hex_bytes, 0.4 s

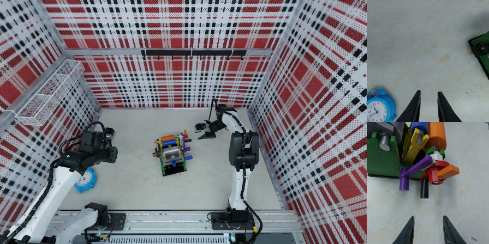R 89 756 540, -74 67 0, -24 -26 94, 38. L -336 678 385, 6 80 60, 99 4 -15, 22. Camera 879, 0 76 65, 100 0 0

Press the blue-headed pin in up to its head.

7FE8058008088037FC96C7D378C8048456CE6BCC4F
